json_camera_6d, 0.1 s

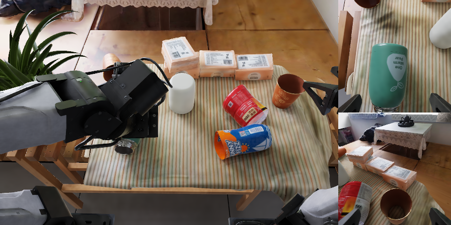R 353 -79 543, -47 -52 71, 87 -40 29, 92. L -92 19 542, -1 3 100, 100 -2 1, 90. Camera 562, -2 -59 -81
{"right": {"position": [0.353, -0.079, 0.543], "rotation": [-0.132, -0.753, -0.645, 0.871, -0.399, 0.287], "gripper": 0.092}, "left": {"position": [-0.092, 0.019, 0.542], "rotation": [-0.018, -0.999, 0.035, 1.000, -0.018, 0.013], "gripper": 0.090}}

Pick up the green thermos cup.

{"right": {"position": [0.353, -0.079, 0.543], "rotation": [-0.132, -0.753, -0.645, 0.870, -0.399, 0.288], "gripper": 0.091}, "left": {"position": [-0.102, 0.031, 0.538], "rotation": [0.031, -0.993, 0.111, 0.999, 0.028, -0.029], "gripper": 0.092}}
